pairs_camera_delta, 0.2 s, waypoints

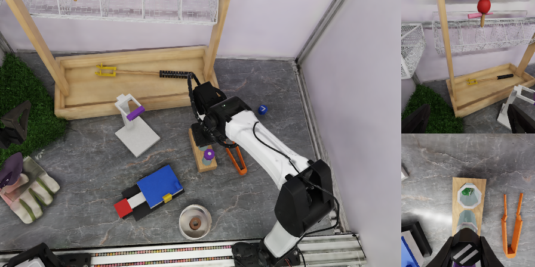R 16 13 833, -16 23 96, 95 -24 22, 31. L -415 -66 557, 17 -79 59, 97 22 2, 90. Camera 865, 11 -43 -90

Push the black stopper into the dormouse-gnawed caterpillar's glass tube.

R: position x=-1 y=+7 z=+14 rotation rx=+0.1 ry=+0.4 rz=-0.2 grip=-11 | L: position x=+0 y=+0 z=+0 grip=+1
